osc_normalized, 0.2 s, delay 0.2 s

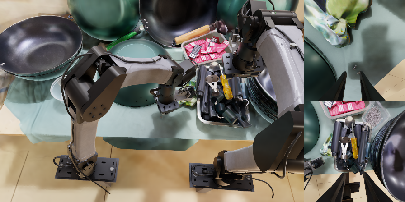R 282 -248 208, 23 -13 -96, 5 -99 15, 43. L 235 -30 31, -1 0 -100, -93 -38 1, 32. Camera -123 -7 711, 50 4 -86, 6 -100 -1

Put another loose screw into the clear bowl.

[0.000, 0.000, 0.000, 0.000, 0.000, 0.000, 0.05, -0.008, -0.001, -0.036, 0.000, 0.000, 0.000, 0.28]
